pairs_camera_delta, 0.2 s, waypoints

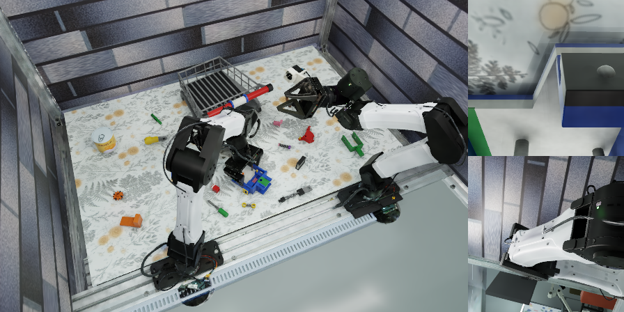R 135 -144 892, -93 16 -34, -22 52 83, 56. L 45 58 1100, 23 66 72, 60 -67 43, 81. Camera 955, 0 -59 -81

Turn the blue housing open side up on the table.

R: rotation rx=+0.1 ry=+0.0 rz=+0.0 grip=-1 | L: position x=-4 y=+12 z=-3 rotation rx=-3.1 ry=-0.7 rz=+1.0 grip=-15
